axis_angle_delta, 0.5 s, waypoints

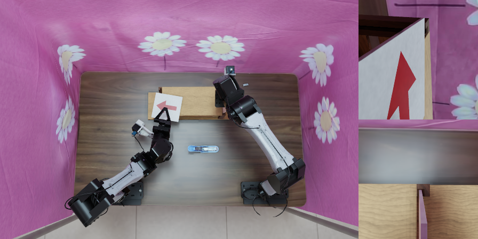R 380 -127 204, 48 0 -88, 0 -100 1, 3. L 301 113 136, 93 -17 -32, 32 -7 95, 94. Camera 82 57 1314, 17 0 -99, 0 -100 0

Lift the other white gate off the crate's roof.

right position: 0.0 0.0 0.5; rotation: 0.60 -0.79 -0.09 0.9; gripper: 0.0
left position: -1.0 1.0 -1.3; rotation: 0.17 0.65 -0.74 7.7; gripper: 9.4
